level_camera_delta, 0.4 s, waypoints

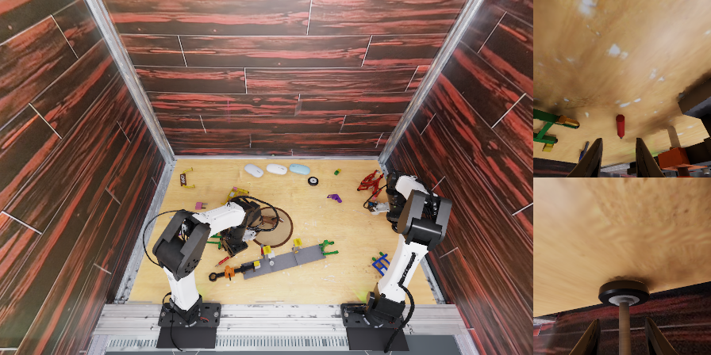R 561 861 443, 42 87 -26, 52 0 85, 43. L -141 864 318, -28 94 -20, 59 1 -81, 28. Camera 911, 0 78 62, 100 0 0

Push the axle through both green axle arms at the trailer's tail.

R503504500500500499499 L500500500500500500501
